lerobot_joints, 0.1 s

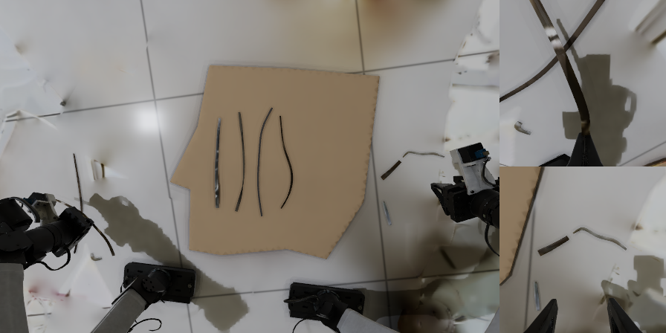R joints -34 114 97 -66 -12 -58, 358 -429 122, 22 11 -97, 41 -91 -1, 49. L joints 50 87 56 -61 0 -2, 155 411 72, -3 -4 -100, 78 -62 0, 2. Camera 397 -13 746, -8 4 -100, 11 -99 -5
{"right_j1.pos": -34.2, "right_j2.pos": 113.6, "right_j3.pos": 97.2, "right_j4.pos": -66.4, "right_j5.pos": -12.3, "right_j6.pos": -57.7, "right_grip.pos": 52, "left_j1.pos": 49.5, "left_j2.pos": 87.5, "left_j3.pos": 55.8, "left_j4.pos": -61.0, "left_j5.pos": 0.4, "left_j6.pos": -1.8, "left_grip.pos": 3}

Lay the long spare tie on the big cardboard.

{"right_j1.pos": -34.2, "right_j2.pos": 113.6, "right_j3.pos": 97.2, "right_j4.pos": -66.4, "right_j5.pos": -12.3, "right_j6.pos": -57.7, "right_grip.pos": 52, "left_j1.pos": 47.8, "left_j2.pos": 84.7, "left_j3.pos": 57.3, "left_j4.pos": -63.5, "left_j5.pos": 0.3, "left_j6.pos": -4.7, "left_grip.pos": 0}
